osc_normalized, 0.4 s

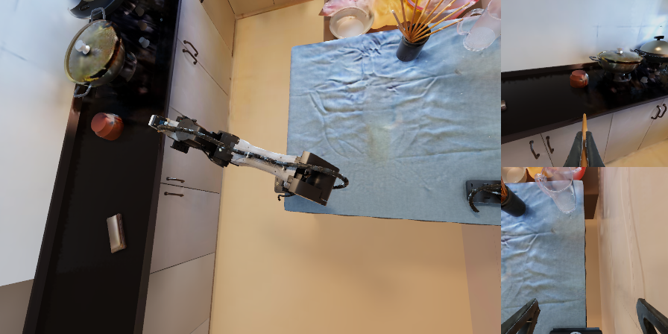R 269 -355 255, 48 0 -88, -2 -100 -1, 93. L 123 690 294, 29 95 -8, 96 -29 0, 5. Camera -100 197 868, 17 33 -93, 7 -95 -32

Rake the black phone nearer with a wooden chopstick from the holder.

[0.000, 0.000, 0.000, 0.000, 0.000, 0.000, -1.00, -0.592, 0.332, -0.116, -0.034, 0.004, 0.361, 1.00]
